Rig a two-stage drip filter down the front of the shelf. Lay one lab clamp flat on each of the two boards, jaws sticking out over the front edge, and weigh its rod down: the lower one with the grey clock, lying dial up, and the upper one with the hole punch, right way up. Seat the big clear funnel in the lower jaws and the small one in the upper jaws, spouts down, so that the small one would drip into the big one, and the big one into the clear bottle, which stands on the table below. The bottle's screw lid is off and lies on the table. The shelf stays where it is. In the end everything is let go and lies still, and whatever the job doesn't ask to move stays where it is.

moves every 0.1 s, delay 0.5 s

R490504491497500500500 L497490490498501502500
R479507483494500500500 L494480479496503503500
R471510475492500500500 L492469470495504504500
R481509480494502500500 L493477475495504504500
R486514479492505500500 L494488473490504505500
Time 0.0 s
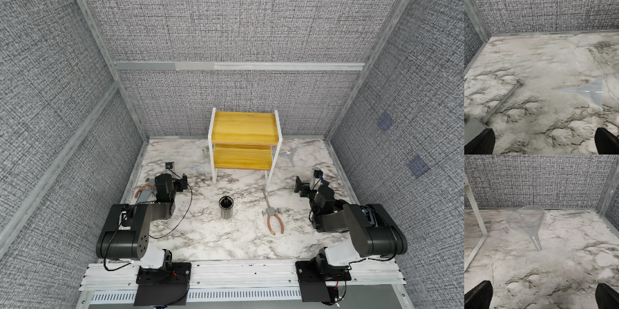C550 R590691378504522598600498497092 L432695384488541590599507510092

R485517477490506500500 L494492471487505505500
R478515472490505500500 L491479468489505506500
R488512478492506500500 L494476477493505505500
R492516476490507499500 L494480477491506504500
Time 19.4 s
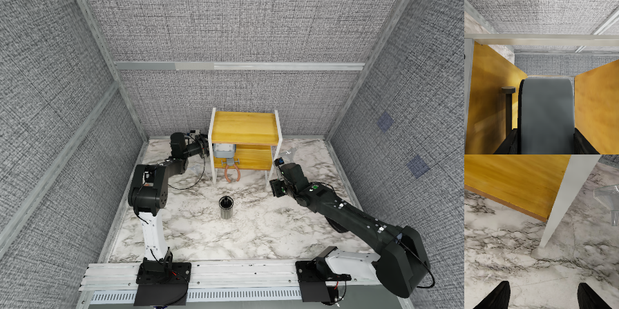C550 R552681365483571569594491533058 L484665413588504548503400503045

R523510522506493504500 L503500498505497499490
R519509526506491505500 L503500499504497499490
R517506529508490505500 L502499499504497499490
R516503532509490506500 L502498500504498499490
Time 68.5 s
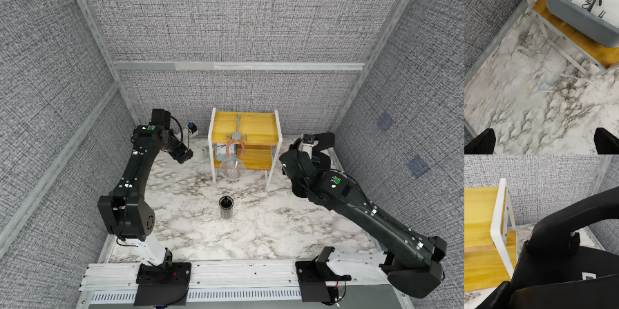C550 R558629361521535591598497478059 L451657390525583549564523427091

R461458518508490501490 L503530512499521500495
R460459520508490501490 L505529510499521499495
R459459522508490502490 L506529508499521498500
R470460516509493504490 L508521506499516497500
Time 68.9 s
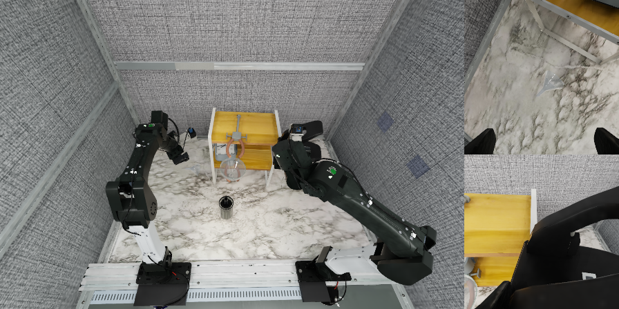C550 R549622363513537592599494489059 L447666395528586543551524418091

R471462517510494506490 L509522505499516497500
R470461519510494507490 L510523505499517496500
R463459525511494509490 L510528506499519496500
R470459521512495510490 L508524504498515496500
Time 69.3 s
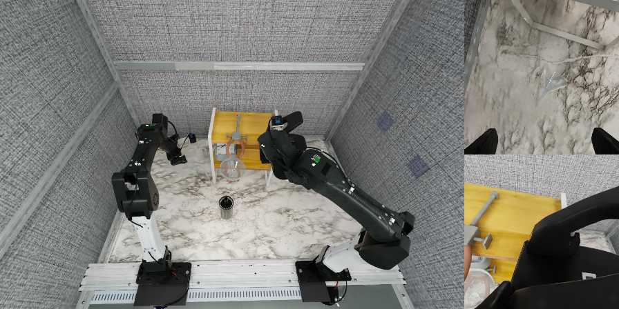C550 R537621369504541591599486502059 L445675399532588535534524409087

R471462521512496512490 L509525502498515496494
R469462524512496515490 L510524503498516496494
R465458529513496518490 L510526503498518496500
R471456526514497518490 L509525502497515496500
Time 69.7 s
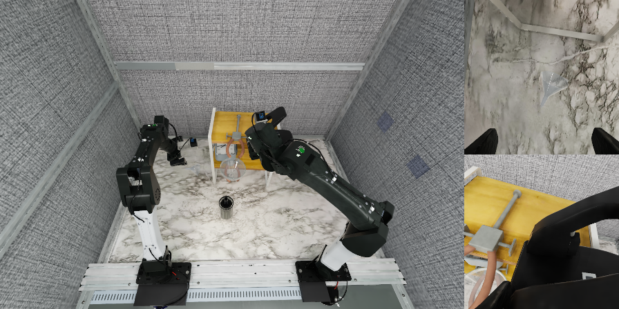C550 R525623375497546589597481513059 L446682401536589529517524404087

R475456523514498518490 L509523498497513495500
R477456521514498518490 L508519498497511495500
R477457521514498518490 L508517499497510495500
R475458519514497518490 L508516499497509495500
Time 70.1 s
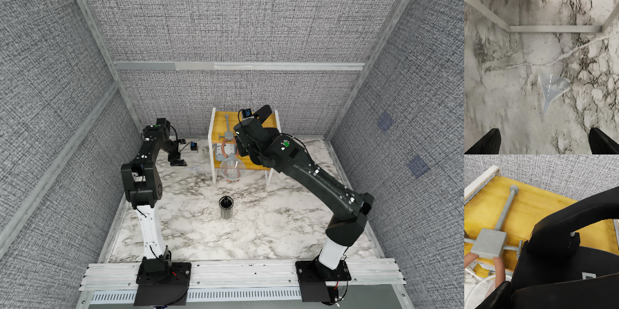C550 R515626380492549587596482519059 L446689404540589523503524403082

R474458517514497518490 L509516497496508495500
R473458515513496518490 L509515496496507495500
R471459513513495518490 L508513496496506495500
R470459511513495519490 L508513496496505495500
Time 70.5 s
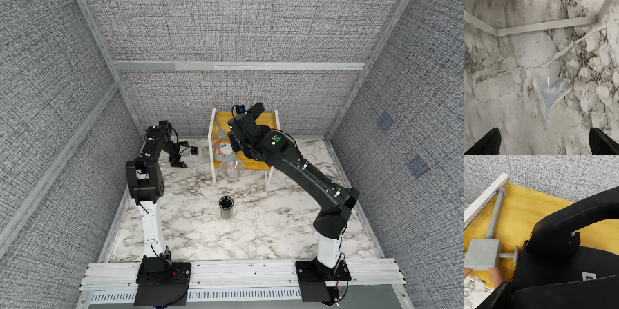C550 R510627386489549586597486521059 L446694405542589518491524403082

R469460510513494519490 L508513496496504495500
R468460511513494519490 L508513496496504495500
R469460510513494519490 L508512496496503495500
R471460508513494518490 L508510496496502495500
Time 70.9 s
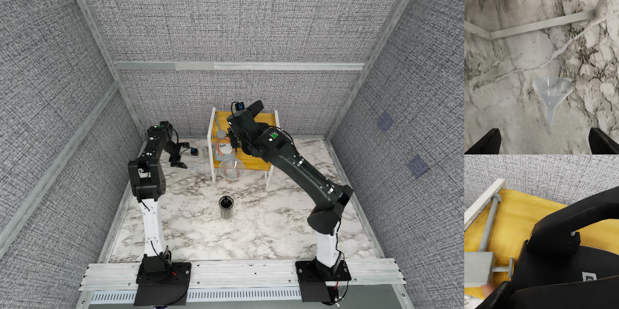C550 R509627390490549587597487519059 L446697406543589515484524404082

R473460506513494518490 L508509495496502495500
R473459506513494518490 L508508496496501495500
R473460506513494518490 L508508496496501495500
R473460506513494518490 L508508496495501495500
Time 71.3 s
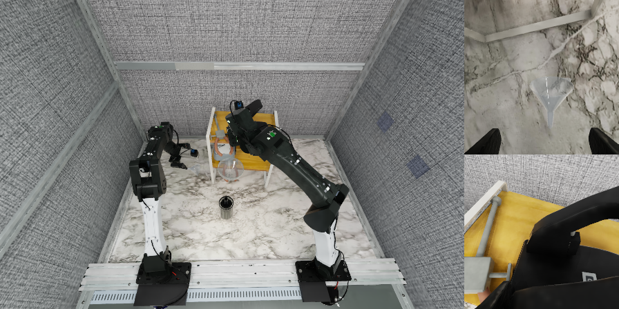C550 R508627391489549587598488519059 L446699406543589513480523405082

R474460505513495517490 L507508496496500495500
R476460505513495517490 L505505496497500497500
R480460505513497516490 L504501497
R484461504513498514490 L502501497
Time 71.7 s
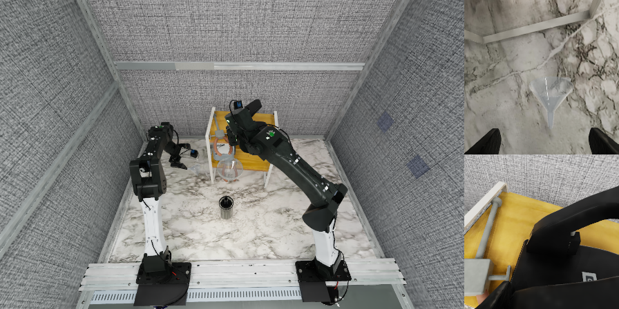C550 R508627392489549587598489519059 L446699406543589513479524405082

R488463505512500513490 L501501497
R491466506511500512490 L501501497
R495473506509501510490 L501501498
R508484510506505505490
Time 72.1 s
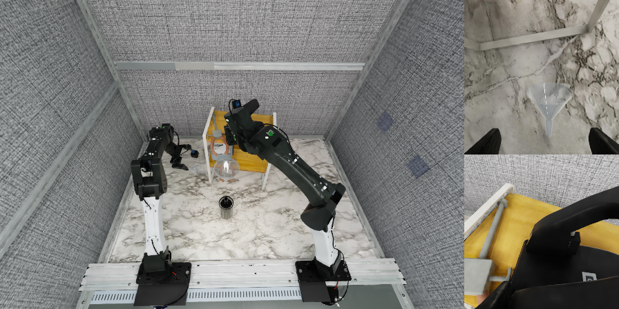C550 R505627392485549586597491522059 L448701406546588510480522405082

R517492512504507501490
R519497512502508499490 L499498501
R517499509501507498490 L499498501
R512500504501505498490 L499498501
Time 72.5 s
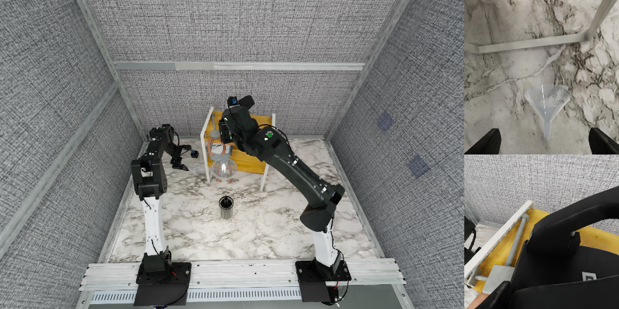C550 R497621390473541587596501529059 L448701405547588509480521404082

R505501500 L500498501
R500502497 L500498501
R499502496 L499498501
R499500496 L499498501
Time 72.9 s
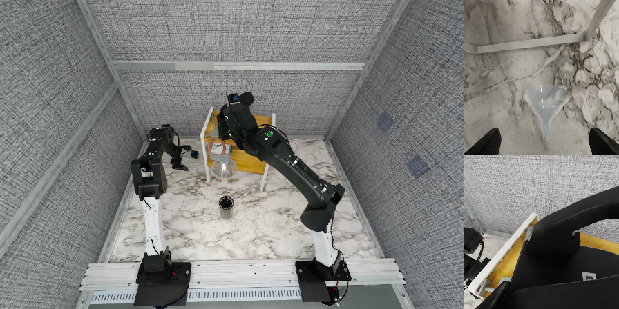C550 R497618392472537589596504528059 L448701405547588509480520404082

R500498497 L499498501
R501495497 L500498501
R501494497 L499498501
R501494497 L499498501
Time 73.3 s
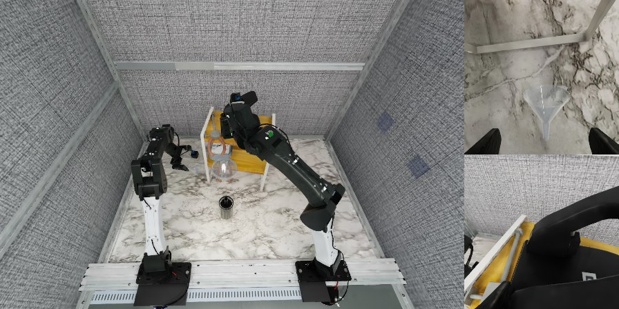C550 R500618394478536590597502523059 L448701405547588509480520404082

R501494497 L499498501
R501494497
R501495498
R500497499 L500498501
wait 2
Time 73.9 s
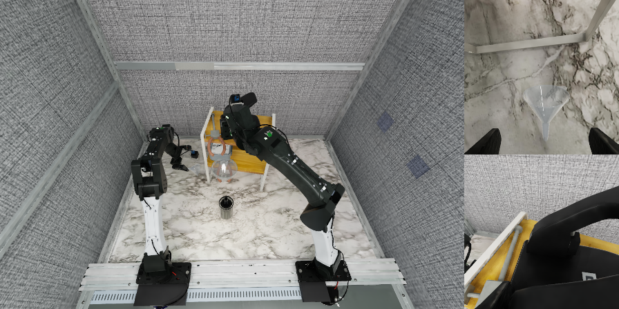C550 R500619394478537590597501523059 L448701405547588509480520404082

hold
R505495488 L500496501501495496500
R512489475 L500493501502490493500
R516485468 L502492500502488491500
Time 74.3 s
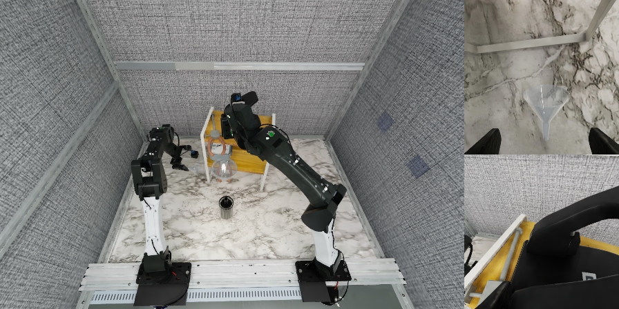C550 R501618393478536591597502523059 L448701405547588509480520404082

R524481466 L501488503504485488500
R531484468500503500490 L501486507506482486500
R530495476498505499490 L502488507506484487500
R533505483497506497490 L503488509506484487500
R534515486496506496490 L503487510507483487500
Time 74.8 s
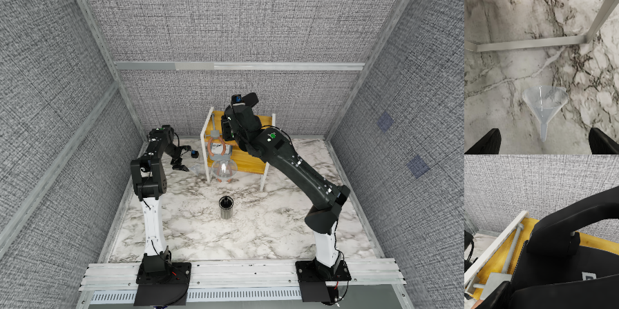C550 R501617389477537590597501525059 L448701404548587510485519403082

R532522489495505495490 L503488508506484487500
R534521490496505496490 L502487507507484487500
R538516491497506497490 L502487508508483487500
R539514494497507498490 L501488507508484488500
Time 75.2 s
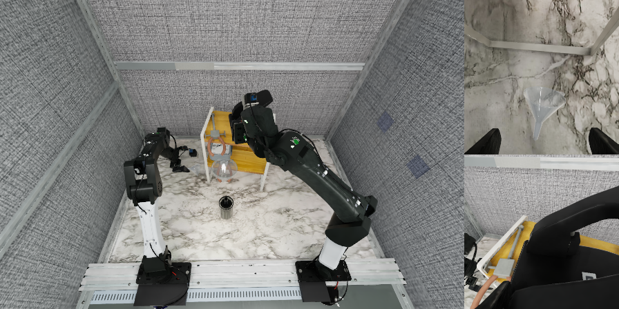C550 R510606378475532591597504525059 L448699403553582519502521402082

R541511495498507499490 L501488506509483488500
R541513494498507498490 L501487507510483489500
R538517495497506497490 L501488505510484489500
R536517495497506497490 L501487506511483490500
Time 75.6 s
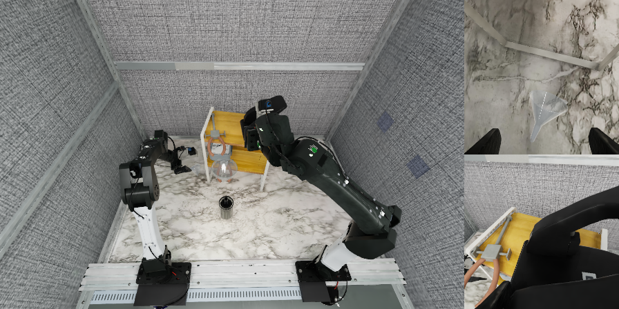C550 R520608371478534591597502522059 L449697402557577529520521404082

R536518495496505497490 L501487505511483490500
R532520495495504496490 L501488503511483491500
R518519500495502496490 L501488502513481492500
R503519504494500495490 L500489499514477492500
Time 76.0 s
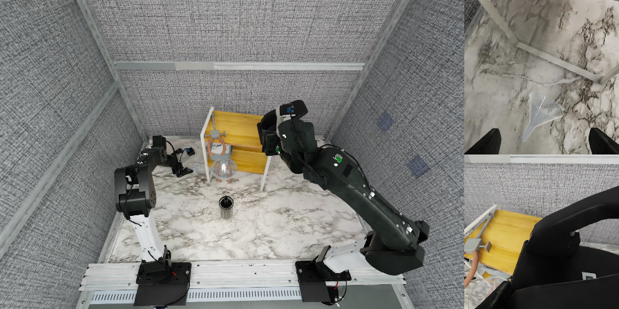C550 R535608367483533593599504517059 L450697400557571541538521410082

R493523508493498494490 L502489497514475492500
R490525510492498494490 L502486498516474492500
R489525510492498494490 L501483500517474491500
R489525510492498494490 L500482498518474490500
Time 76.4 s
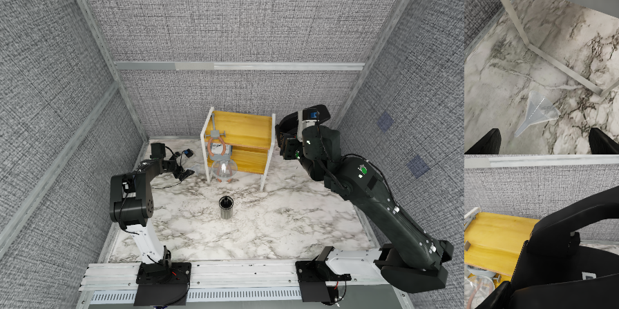C550 R549607363489531595599506510059 L450696397554564554555521419082

R491523509493498494490 L502481497519477487487
R494518506495499495490 L505479495520479485487
R498510502497499497490 L508477493522483481481
L511474491523486478487
